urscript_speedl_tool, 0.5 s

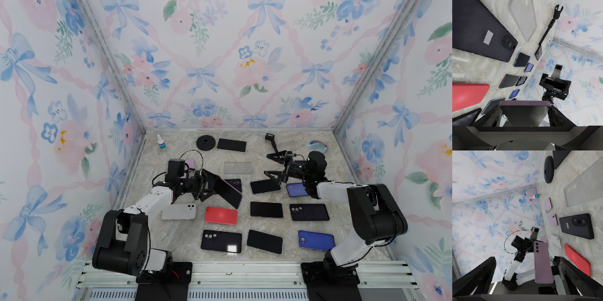R 175 698 484, -94 10 34, 2 97 -23, 91. L -46 742 416, 86 43 27, 27 -83 49, 68. Camera 885, 0 78 63, 100 0 0

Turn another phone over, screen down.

speedl(in_tool([-0.013, -0.004, -0.002, 0.06, -0.09, -0.12]), a=5) # right
rq_move(1) # right
speedl(in_tool([0.036, 0.095, 0.125, -0.53, -0.30, 0.51]), a=5) # left
rq_move(179) # left
